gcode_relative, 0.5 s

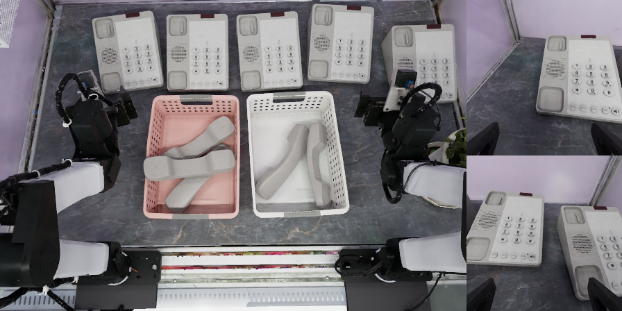R 396 -322 96, 94 -9 -33, -7 -100 7, 93. L 394 349 96, 88 28 -38, 28 -96 -5, 93. Camera 16 28 796, 30 1 -95, -1 -100 -1

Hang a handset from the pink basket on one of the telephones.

T1 G91 G1 X-0.6 Y15.3 Z7.2 A-2.2 B10.3 C3.4 S92.1
